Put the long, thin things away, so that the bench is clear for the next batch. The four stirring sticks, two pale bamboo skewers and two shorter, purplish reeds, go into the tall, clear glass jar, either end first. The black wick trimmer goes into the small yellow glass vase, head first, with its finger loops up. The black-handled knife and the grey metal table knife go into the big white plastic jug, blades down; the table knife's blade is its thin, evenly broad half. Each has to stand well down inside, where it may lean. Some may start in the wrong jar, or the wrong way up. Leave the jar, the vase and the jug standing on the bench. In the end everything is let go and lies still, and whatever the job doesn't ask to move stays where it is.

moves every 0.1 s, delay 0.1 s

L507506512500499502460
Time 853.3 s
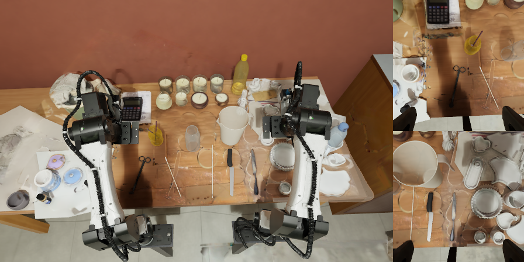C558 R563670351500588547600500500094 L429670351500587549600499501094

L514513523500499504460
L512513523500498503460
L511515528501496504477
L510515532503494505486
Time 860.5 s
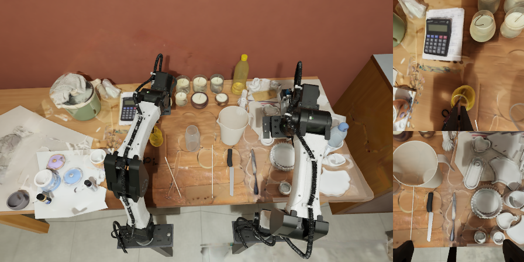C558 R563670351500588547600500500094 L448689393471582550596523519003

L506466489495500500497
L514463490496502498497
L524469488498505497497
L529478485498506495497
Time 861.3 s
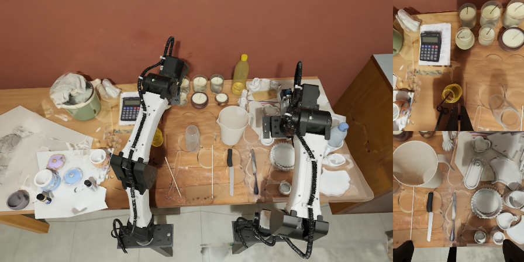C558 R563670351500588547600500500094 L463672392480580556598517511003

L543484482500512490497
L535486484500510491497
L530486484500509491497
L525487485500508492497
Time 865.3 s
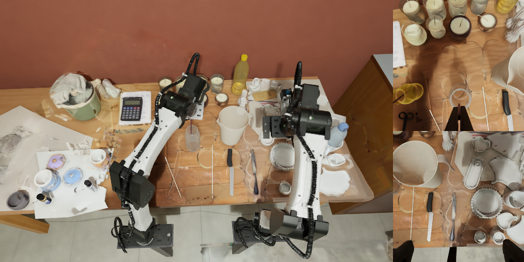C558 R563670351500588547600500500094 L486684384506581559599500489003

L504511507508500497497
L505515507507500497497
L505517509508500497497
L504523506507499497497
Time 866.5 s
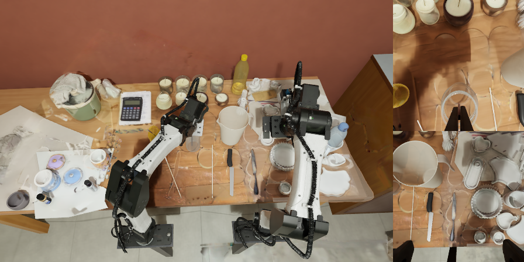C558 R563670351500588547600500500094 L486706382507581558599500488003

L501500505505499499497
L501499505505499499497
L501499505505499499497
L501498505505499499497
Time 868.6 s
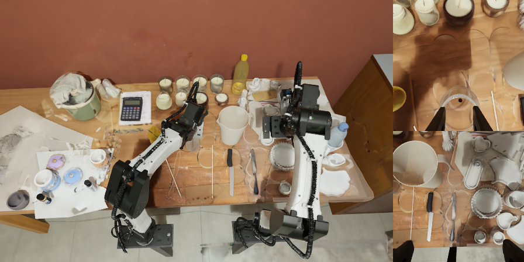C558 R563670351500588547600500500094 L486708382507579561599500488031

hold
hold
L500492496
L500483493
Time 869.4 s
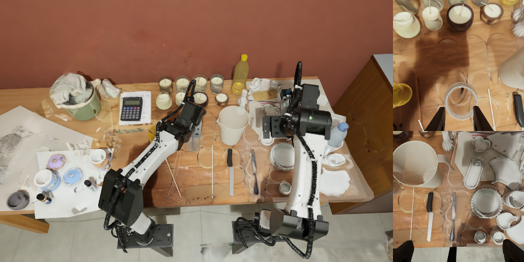C558 R563670351500588547600500500094 L481693375510571569599496489031

L451502479507497503500
L462510490504498503500
L466506495508499502500
L466501497512500500500
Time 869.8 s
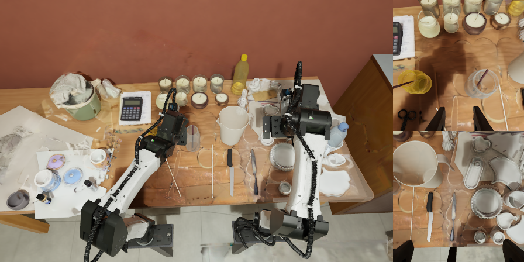C558 R563670351500588547600500500094 L469695370505569573600498494031

L460502495514500500500
L471498498512502499500
L474499501513503499500
L474502501513504499500
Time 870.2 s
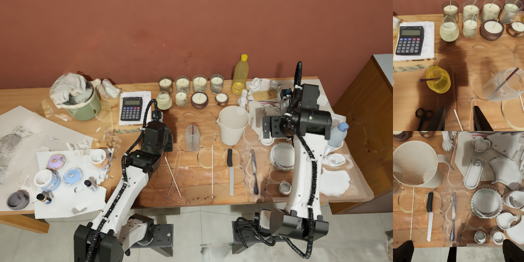C558 R563670351500588547600500500094 L454696366500558581600499501031

L469507499513503499500
L476502500513504499500
L488502509512506499500
L497504514510507500500
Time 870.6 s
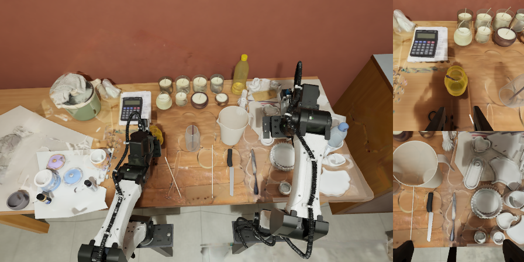C558 R563670351500588547600500500094 L444699364497551586600498505031

L500507516507507500500
L500509515505506500500
L499509514504505500500
L500508511504505500500
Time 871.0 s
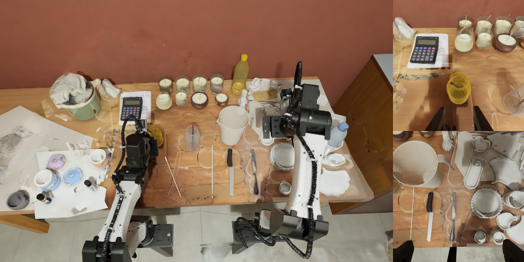C558 R563670351500588547600500500094 L442701368499547588600497503031

L500508510503505501500
L500509509503505501500
L499510509502504501500
L499510508502504500500
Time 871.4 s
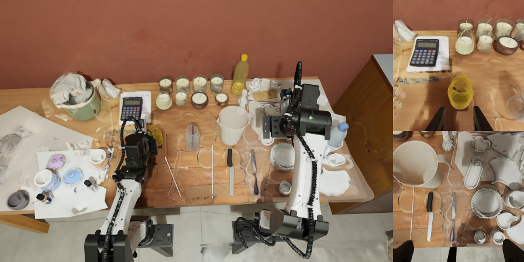C558 R563670351500588547600500500094 L441703370499544590600497503031

L501507506501504500500
L502505504501504500500
L503505503501504501500
L503506503500504501500
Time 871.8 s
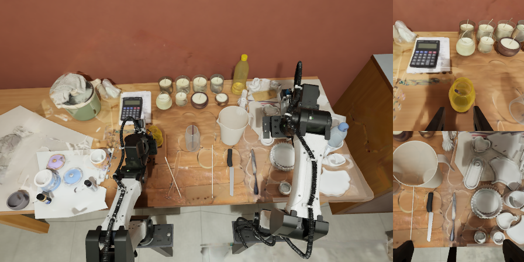C558 R563670351500588547600500500094 L441703371499543590600497503031

L503507502500504501500
L502506502499504500500
L501503501
hold
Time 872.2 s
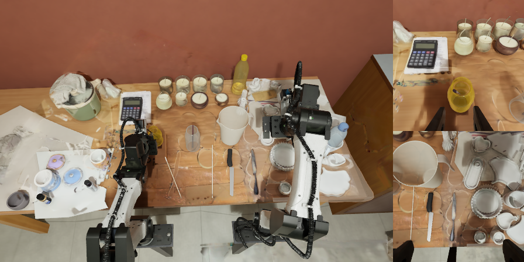C558 R563670351500588547600500500094 L441705371501543590600497500031

hold
hold
hold
hold
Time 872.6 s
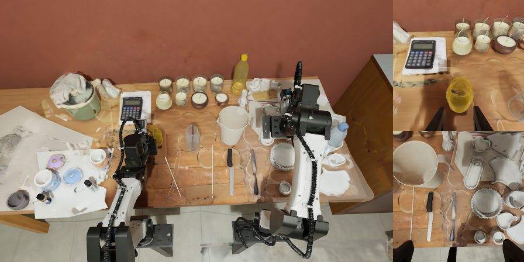C558 R563670351500588547600500500094 L442705372503543590600497498031

hold
L500506507500503502500
L500511513500506503500
L500513516500508503500
L502505511502507503500
L504498511504507502500
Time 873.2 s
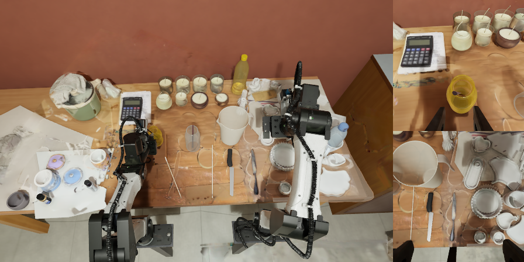C558 R563670351500588547600500500094 L441711375506547588600499494031

L504496511504507502500
L503500511503506502500
L502500510503506502500
L503496511504506502500
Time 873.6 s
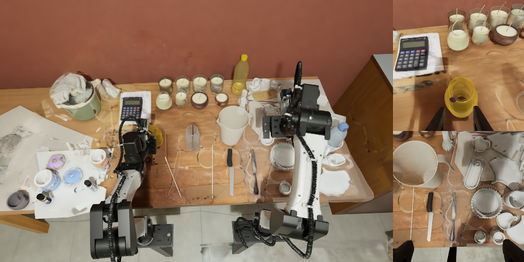C558 R563670351500588547600500500094 L441713378511546588599501487031

L502496511503505502500
L502496511503505502500
L501493509503504501500
L501489509504503501500
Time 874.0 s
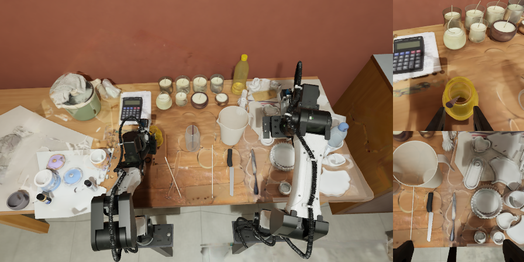C558 R563670351500588547600500500094 L442716379513547587599502484031

L501487508504502500500
L501487508504501500500
L501488507503501500500
L500488507503500500500
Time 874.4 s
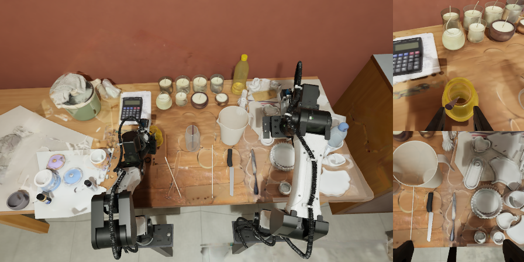C558 R563670351500588547600500500094 L442715379514546588598502483031

L500490506
L500495503
hold
hold
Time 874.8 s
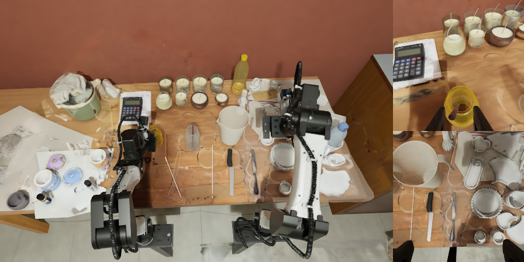C558 R563670351500588547600500500094 L442713381514544589598503483031

hold
L500500500500500500469
L500500500500500500468
L500500500500500500488
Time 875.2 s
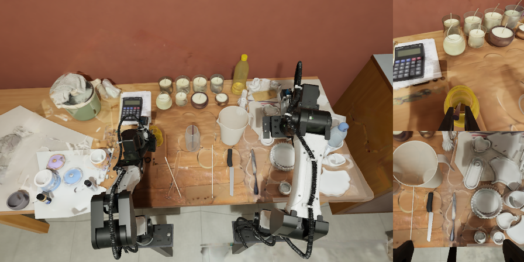C558 R563670351500588547600500500094 L442713381514544589598503482004

hold
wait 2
L500502497497500500496
L501503493494500500496
L501494490493500500496
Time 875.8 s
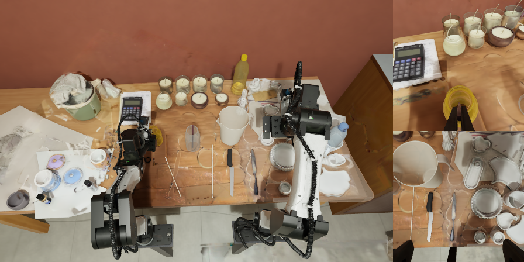C558 R563670351500588547600500500094 L442712381515545588598503482004

L501486487493500499496
L501475486495500500496
L501470486496500500496
L501472485496500500496
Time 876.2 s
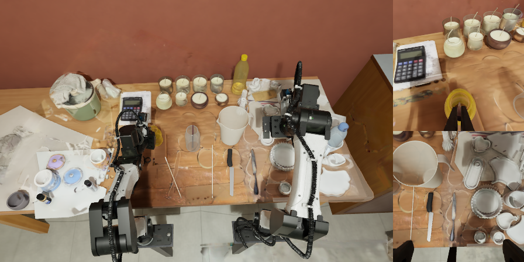C558 R563670351500588547600500500094 L442702380515545588598503482004

L501476484495500500496
L502477483494500500496
L502476484494500500496
L501474484495500500496
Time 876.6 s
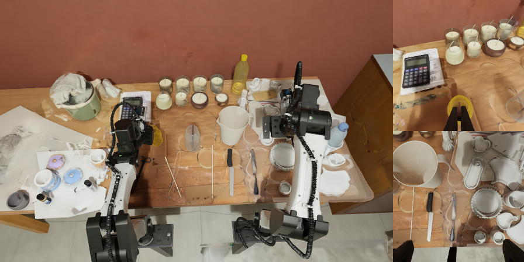C558 R563670351500588547600500500094 L442693379515545588598503482004

L501474484495500500496
L498477483494498500496
L495479482493496499496
L509476481492496500496
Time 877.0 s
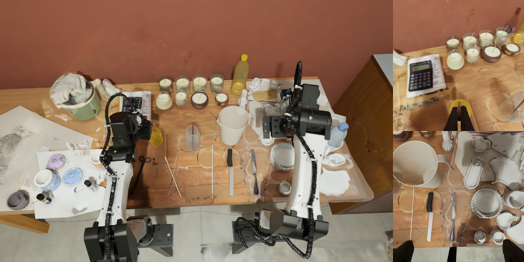C558 R563670351500588547600500500094 L442681377514546588598503483004

L522471481491497501496
L533473483491499501496
L534483486491499501496
L529497489489498501496
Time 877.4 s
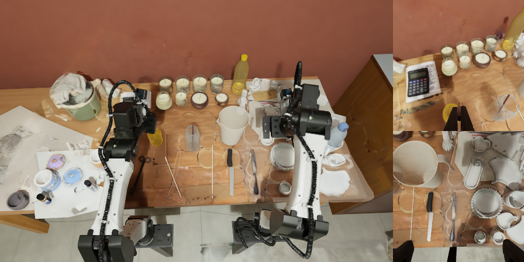C558 R563670351500588547600500500094 L454666376519545587597503478004

L528504493488498501496
L527503493489498502496
L527499493490497502496
L527498493490497502496
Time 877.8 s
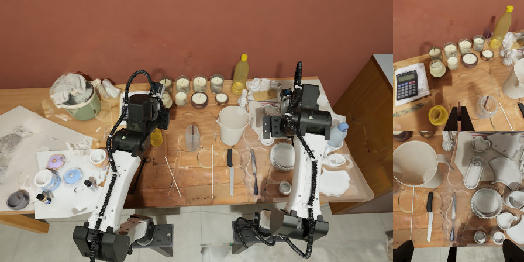C558 R563670351500588547600500500094 L465663376522550584596502473004

L527499493490497502496
L514505493491496502496
L512509493491496502496
L510511494491496502496
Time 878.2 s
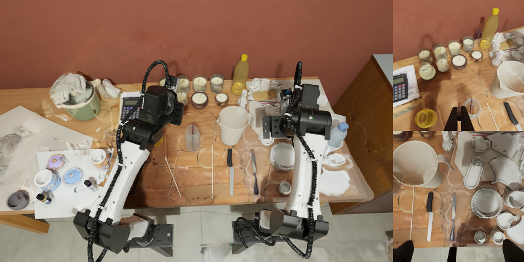C558 R563670351500588547600500500094 L475660376524554581596501472004

L515509496492497502496
L509510495493497502496
L505509495493497503496
L504508494494497503496
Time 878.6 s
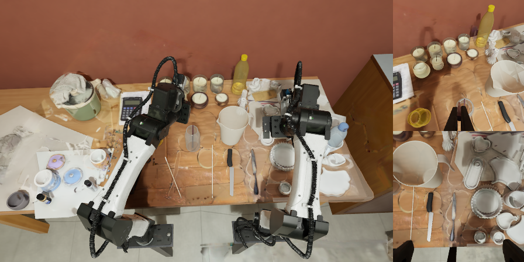C558 R563670351500588547600500500094 L480660377525556579596499471004

L506507495494497503496
L506509494494497503496
L504509495494497503496
L503509495495497502496
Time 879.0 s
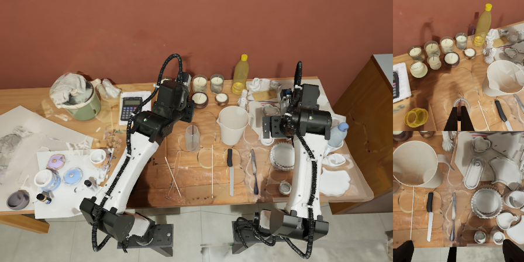C558 R563670351500588547600500500094 L483660377525558578595499470004

L503508495495497502496
L502508495495497503496
L500508495496497503496
L497509494496497503496
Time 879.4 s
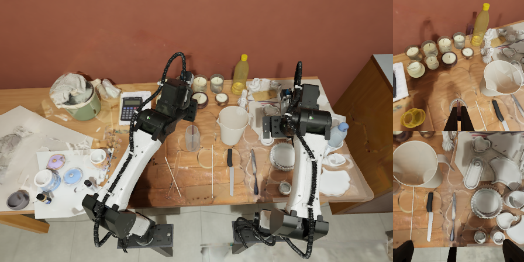C558 R563670351500588547600500500094 L485659378526558577595498469004

L496510494496497503496
L496510494496497503496
L496510494496497503496
L496508495496497503496
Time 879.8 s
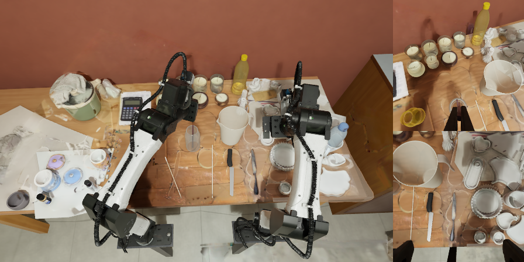C558 R563670351500588547600500500094 L485660377525560576595499470004

L497506496497498502496
L498504498
hold
hold
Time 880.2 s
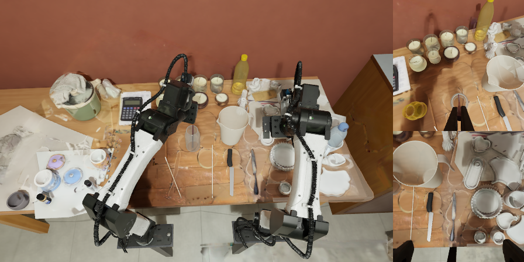C558 R563670351500588547600500500094 L484662376522562575596500472004

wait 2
L502499504503501498496
L504498507505501497496
L505512509505501497496
L505527509504500497496
L503536507504500498496
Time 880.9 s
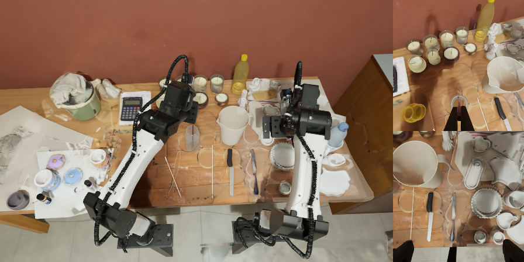C558 R563670351500588547600500500094 L485671378521564574596500472004

L502531505506500496496
L501509504509500495496
L502506505510501494496
L502510507509501494496
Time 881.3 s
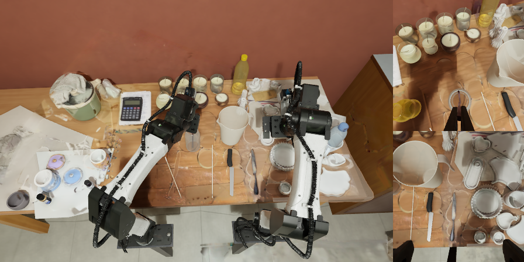C558 R563670351500588547600500500094 L485682378521565573596500472004

L501510505507500495496
L501516505506500496496
L502519507507501496496
L501530506506500496496
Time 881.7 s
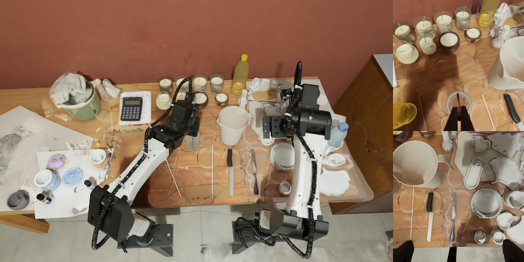C558 R563670351500588547600500500094 L486693379521564574596500472004

L501520506506500496496
L501515507506500496496
L501512507506500496496
L500518505504500498496
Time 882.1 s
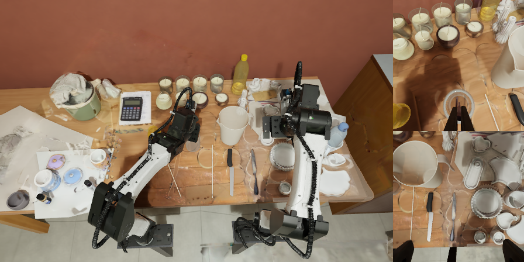C558 R563670351500588547600500500094 L486698379522563575596500472004

L499515504
L499513504
L499512504502500499496
L498515503
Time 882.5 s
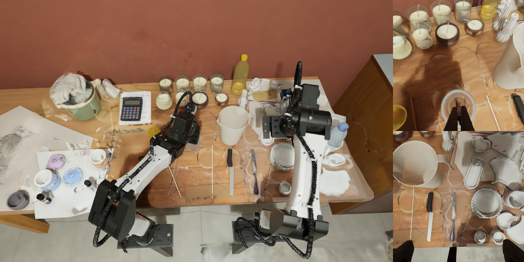C558 R563670351500588547600500500094 L486703379522562575596500472004

L498515503
L497515502
L498513502501500499496
L498512502
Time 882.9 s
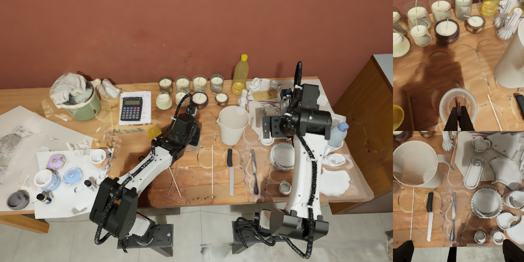C558 R563670351500588547600500500094 L486706379522563575596500472004

L498512502
L497510501
L497507501
L497505502
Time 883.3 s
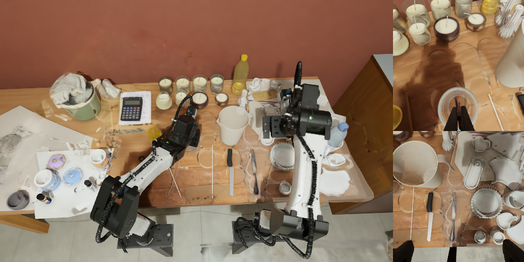C558 R563670351500588547600500500094 L486708379522563575596500472004

L497505502
L498505501
L498506501
L499505500
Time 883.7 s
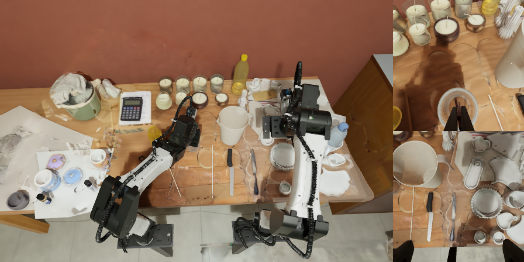C558 R563670351500588547600500500094 L486708379522562575596500472004

L500502501
hold
hold
hold
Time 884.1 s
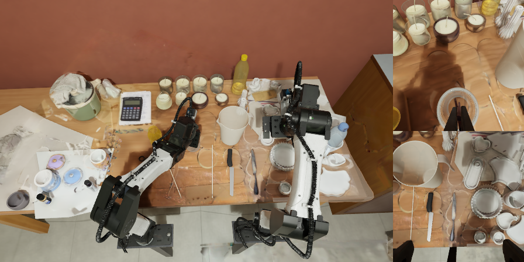C558 R563670351500588547600500500094 L486709380522561576596499473004

hold
hold
hold
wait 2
L500501499499501501528
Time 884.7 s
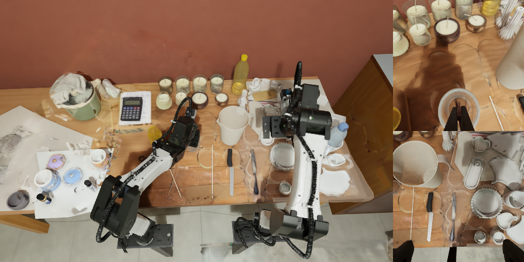C558 R563670351500588547600500500094 L486709380522561576596499473004

L499501499499501501528
L499501499499501501520
hold
hold
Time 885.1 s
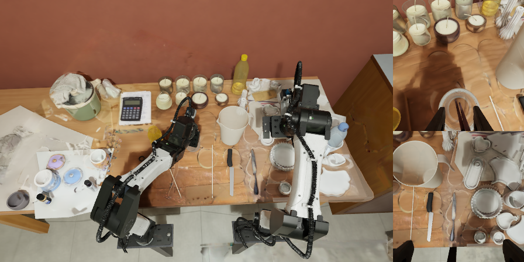C558 R563670351500588547600500500094 L486709380522561576596499472031

hold
L497486491
L494471483
L491468470499496500500
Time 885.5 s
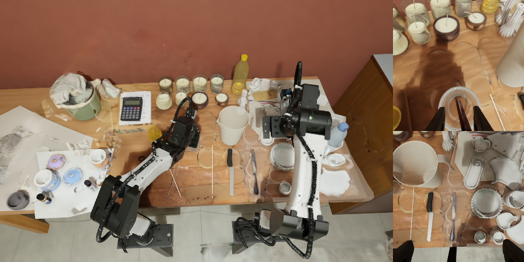C558 R563670351500588547600500500094 L484709377521565573596500472031

L490466461499491498500
L490473458499487498500
L488491456496483499500
L483507456494479500500
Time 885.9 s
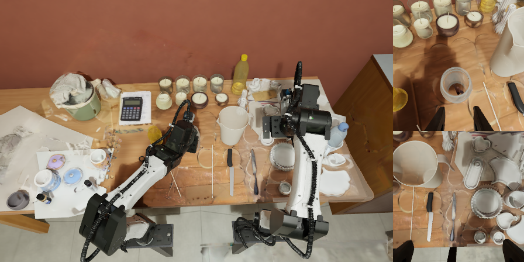C558 R563670351500588547600500500094 L484701367520564574597498476031

L479517455493477501500
L476521455493476501500
L475519457494475501500
L474518458495475501500
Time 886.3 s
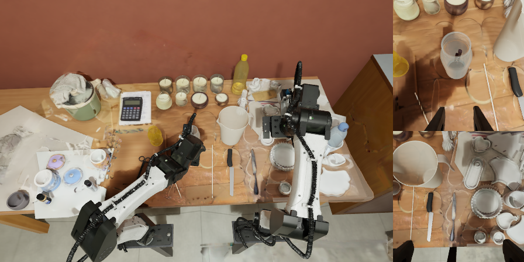C558 R563670351500588547600500500094 L483708352508572569600497492031

L477511470498479501500
L475513471499479501500
L475515469499479501500
L475519462498478502500
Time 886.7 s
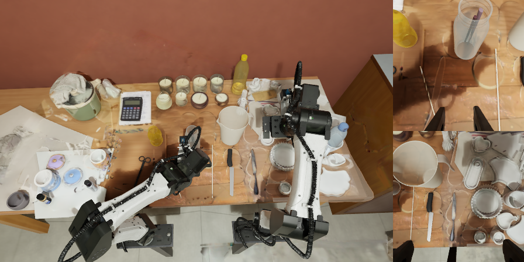C558 R563670351500588547600500500094 L480714342497576565600497508031

L477513470499481502500
L475515472500481502500
L474521471500480503500
L474526466499481505500
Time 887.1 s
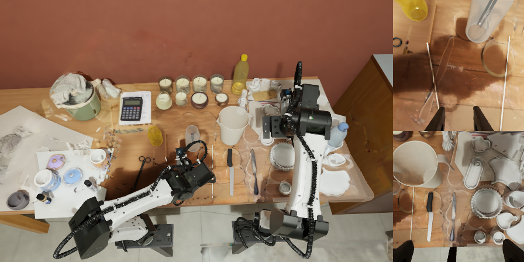C558 R563670351500588547600500500094 L478720332491579561597495522031

L475521472500483505500
L477519482502485505500
L479517490503488505500
L481518493503491505500
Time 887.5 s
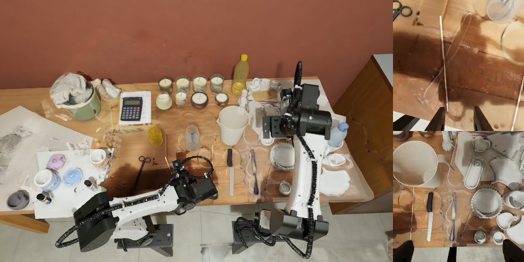C558 R563670351500588547600500500094 L475729324481582555594498535031

L485514495504494504500
L490510497505496503500
L493507499505497502500
L494506500505497502500
